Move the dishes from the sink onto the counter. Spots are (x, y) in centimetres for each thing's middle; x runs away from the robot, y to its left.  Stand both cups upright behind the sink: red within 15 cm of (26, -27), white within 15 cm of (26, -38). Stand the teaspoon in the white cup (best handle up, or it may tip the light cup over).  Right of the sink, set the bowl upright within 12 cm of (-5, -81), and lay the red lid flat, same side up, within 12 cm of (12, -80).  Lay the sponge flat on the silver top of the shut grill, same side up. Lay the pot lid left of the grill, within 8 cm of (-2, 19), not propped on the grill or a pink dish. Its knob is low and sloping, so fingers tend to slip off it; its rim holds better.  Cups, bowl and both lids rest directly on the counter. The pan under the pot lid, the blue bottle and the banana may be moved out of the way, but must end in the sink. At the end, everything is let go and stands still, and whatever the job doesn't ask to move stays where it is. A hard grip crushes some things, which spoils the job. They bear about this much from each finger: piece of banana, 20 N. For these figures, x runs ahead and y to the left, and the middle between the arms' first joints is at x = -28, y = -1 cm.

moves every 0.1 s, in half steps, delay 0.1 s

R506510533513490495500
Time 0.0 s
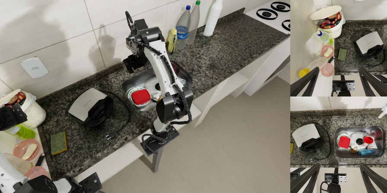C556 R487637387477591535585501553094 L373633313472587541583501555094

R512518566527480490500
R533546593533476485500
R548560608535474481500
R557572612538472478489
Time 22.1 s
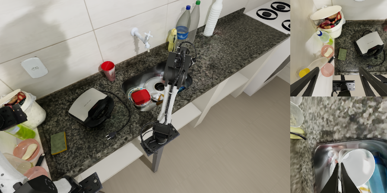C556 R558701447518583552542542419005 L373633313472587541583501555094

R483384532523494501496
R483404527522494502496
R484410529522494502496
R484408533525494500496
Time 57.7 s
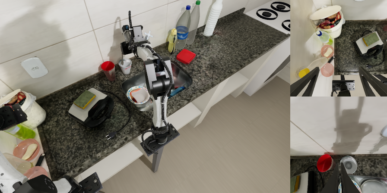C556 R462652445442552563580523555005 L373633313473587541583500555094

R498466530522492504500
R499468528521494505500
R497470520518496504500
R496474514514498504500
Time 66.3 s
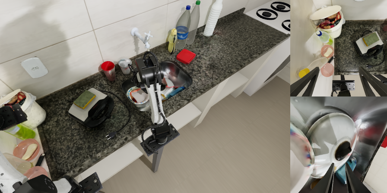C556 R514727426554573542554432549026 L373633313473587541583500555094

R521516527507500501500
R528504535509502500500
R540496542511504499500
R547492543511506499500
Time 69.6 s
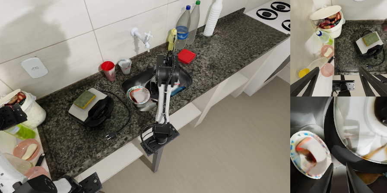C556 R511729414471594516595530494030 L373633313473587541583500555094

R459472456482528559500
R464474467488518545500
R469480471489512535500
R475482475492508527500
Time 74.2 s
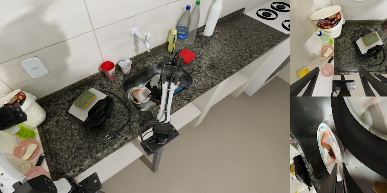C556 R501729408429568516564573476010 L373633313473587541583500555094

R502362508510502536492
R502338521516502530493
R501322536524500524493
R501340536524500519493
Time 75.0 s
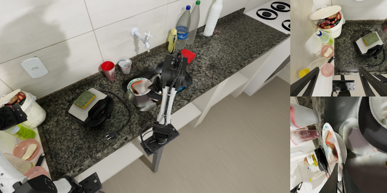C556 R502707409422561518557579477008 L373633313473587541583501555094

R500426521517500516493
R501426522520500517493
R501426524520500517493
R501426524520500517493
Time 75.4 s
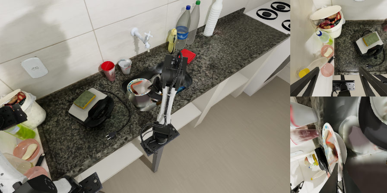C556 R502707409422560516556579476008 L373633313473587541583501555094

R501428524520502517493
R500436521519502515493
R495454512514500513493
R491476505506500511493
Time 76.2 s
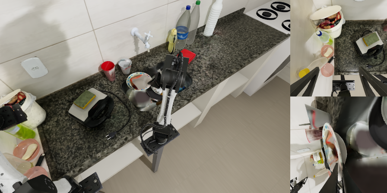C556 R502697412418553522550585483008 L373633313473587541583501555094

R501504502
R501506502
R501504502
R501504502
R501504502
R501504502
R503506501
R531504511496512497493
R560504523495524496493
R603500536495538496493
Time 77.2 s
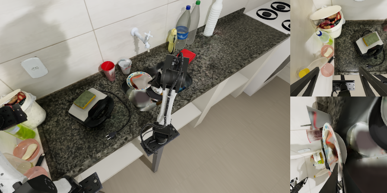C556 R504697412418553524549585482008 L373633313473587541583501555094

R633498545497548495493
R649498550498552492493
R654500547496554493493
R653504546495552491493
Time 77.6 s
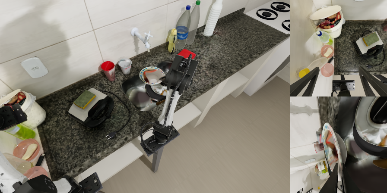C556 R525694419427552544543585470008 L373633313473587541583501555094

R657504544494552492493
R660502542495552491493
R664502540496554493493
R667502538498554492493
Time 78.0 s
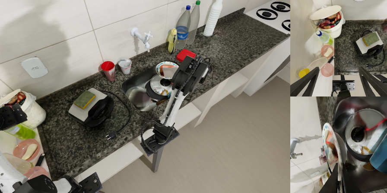C556 R550692424442553561534584459008 L373633313473587541583501555094

R669502537498554492493
R674500537500552491493
R676498534502554490493
R672498531503552489493
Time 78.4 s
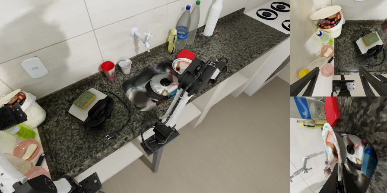C556 R575690429459553574522584451008 L373633313473587541583501555094

R668500527502550487493
R645500525502542487493
R623500523504534486493
R590508520505526484493
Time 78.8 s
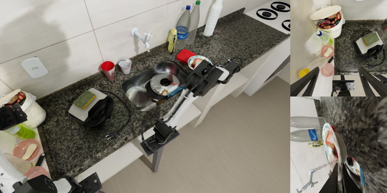C556 R597690431476553582512585448008 L373633313473587541583501555094

R570518517505520484493
R549542512501514486493
R540558511501512488493
R533558507499512489493
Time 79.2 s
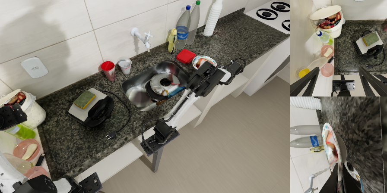C556 R603693432481552583509585449008 L373633313473587541583501555094

R530552505499510489493
R526538502500510487493
R522534499498510488493
R521530498499510489493
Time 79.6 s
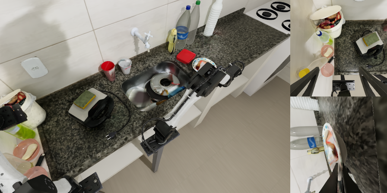C556 R604698433482552584509586449008 L373633313473587541583501555094

R522526499497510490493
R521526500497508490493
R520526499497508490493
R521526498497508490493
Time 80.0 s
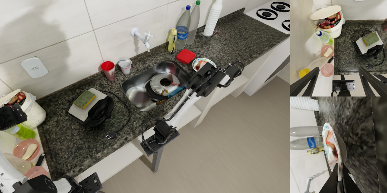C556 R604699433482552584509586449008 L373633313473587541583501555094

R520520499497508490493
R515512499500506491493
R512502501502504495493
R507500501
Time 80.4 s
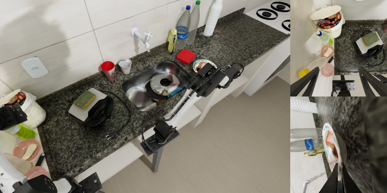C556 R606701433486553584511585448008 L373633313473587541583501555094

hold
hold
hold
hold
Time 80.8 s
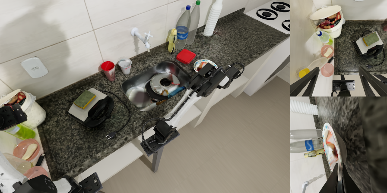C556 R607701433488553584511585448008 L373633313473587541583501555094

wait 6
R496500500500498500529
R497500499500500500529
R497500499500500500521
R496502500
R495502498
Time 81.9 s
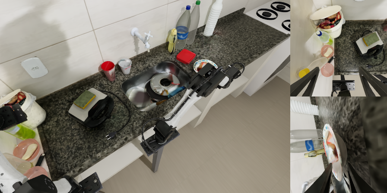C556 R607701433488553584512585448036 L373633313473587541583501555094

R495502498
R496502500
hold
R498488479498498501500
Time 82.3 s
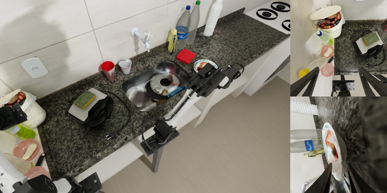C556 R607702433488553584511585448036 L373633313473587541583501555094

R496476454498496501500
R502464440498496496500
R509448436499496489500
R505442454497492472500
R492448472493488461500
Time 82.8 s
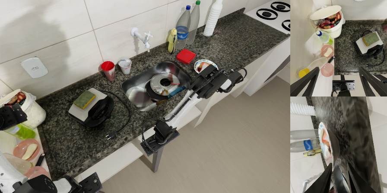C556 R608702424488555583510584446036 L373633313473587541583501555094

R464468487485480447500
R445486495476478433500
R419496505469470419500
R409492512467462409500
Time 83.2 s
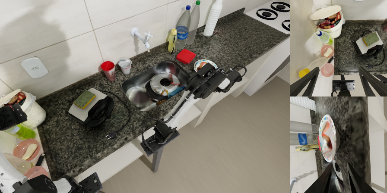C556 R601700421493562578529576442036 L373633313473587541583501555094

R414490514467460400500
R427488512470458396500
R435492510472460395500
R439496509472460395500
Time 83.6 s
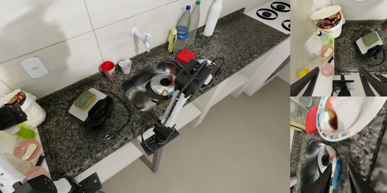C556 R580704422501575566568548444036 L373633313473587541583501555094

R441496509473460397500
R442494510474458396500
R442492510477458397500
R442492510477460397500
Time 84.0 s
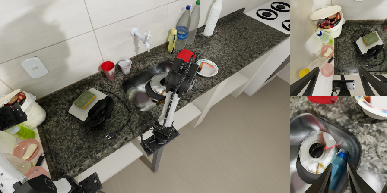C556 R561710423517581556593506463036 L373633313473587541583501555094

R439492509480460398500
R439492512482462398500
R437498509483462400500
R435510505483464400500
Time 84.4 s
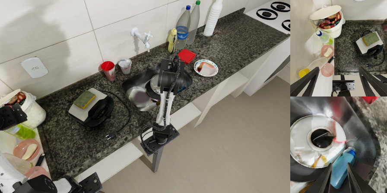C556 R543715423534577554593463493036 L373633313473587541583501555094

R429528494482464401500
R425532490483464403500
R422532489485466411500
R422530489488466418500
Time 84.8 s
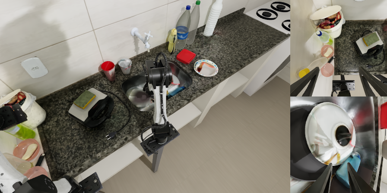C556 R525726421548567557568431524036 L373633313473587541583501555094

R446514492495478435500
R467502502501486450500
R490482512508496464500
R499476519511502474500
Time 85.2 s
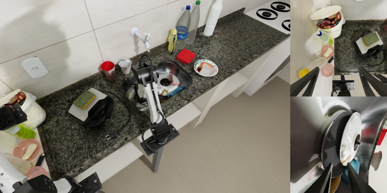C556 R513734416553559562541419542036 L373633313473587541583501555094

R502476517509504479500
R501478515509504484500
R504480512508504485500
R506482511506504486500
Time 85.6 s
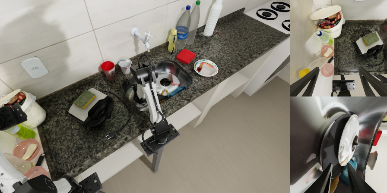C556 R513733418555555563538417540036 L373633313473587541583501555094

R505482509506506486500
R505482509507506487500
R506484506505504488500
R507490501504504491500
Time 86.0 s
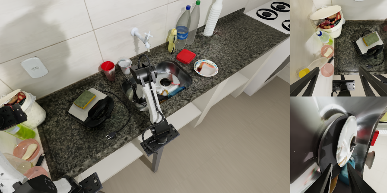C556 R513732419556552564536415539036 L373633313473587541583501555094

R507494501502504495500
R503496501
hold
hold
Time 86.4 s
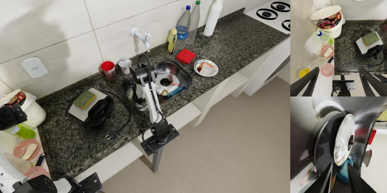C556 R514731419559549564533413537036 L373633313473587541583501555094

hold
hold
R501514511500498500500
R503526523500496500500
R514534531
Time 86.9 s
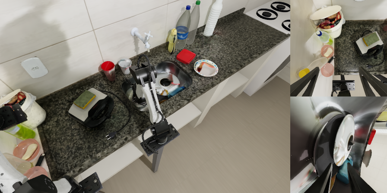C556 R513732420559549564533413537036 L373633313473587541583501555094

R522530533
R529524534502500504500
R532524535501500506500
R519520524499498507500
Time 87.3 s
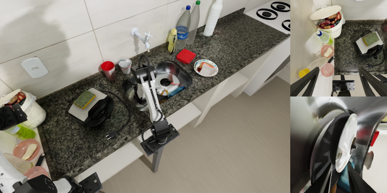C556 R517736424561548563531412536036 L373633313473587541583501555094

R509518513498496505500
R500516504497494506500
R499516503497494506500
R502506504496494505488
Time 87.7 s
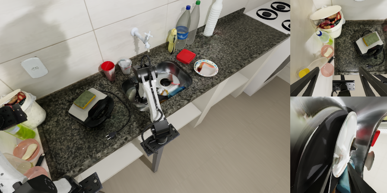C556 R518736426562547563531412535036 L373633313473587541583501555094

R503496505497494504488
R505486504499496503483
R507474505501498502489
R509464504503498501489
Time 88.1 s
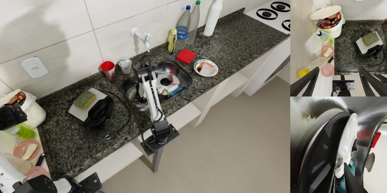C556 R518737426560548564531413538017 L373633313473587541583501555094

R510454506503500501494
R509448504504500500489
R512452501502502499490
R509452491501500497492
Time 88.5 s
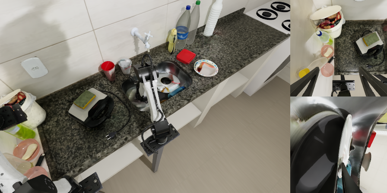C556 R518732427560547565530412536009 L373633313473587541583501555094

R505448484501502497492
R503440480501502497493
R502442474500502496494
R502442465499504494495
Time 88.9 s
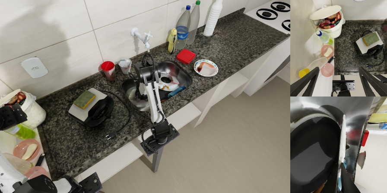C556 R518724427560545566530410533006 L373633313473587541583501555094

R503440458499504489500
R504432448498504488496
R511416444501508486496
R515400447503508485496
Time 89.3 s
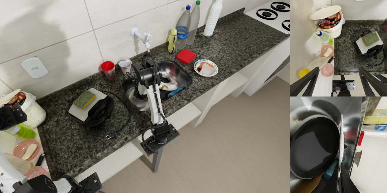C556 R516717423559545567527411536004 L373633313473587541583501555094

R511392453505508488496
R508382468510508493496
R507376478513508495497
R508396485512508498497
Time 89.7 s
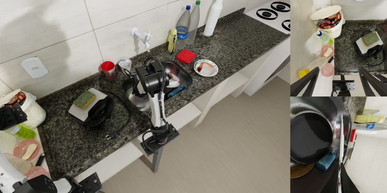C556 R516702418560542568524409535004 L373633313473587541583501555094

R508416489511508499497
R506440494511508499497
R504450500512508501497
R503456501514508501497
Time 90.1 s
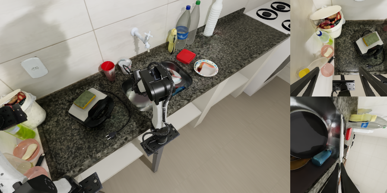C556 R516694416561541568523409535004 L373633313473587541583501555094

R503454505515508503497
R501452506518508504497
R502452508520508503497
R502452508520506503497
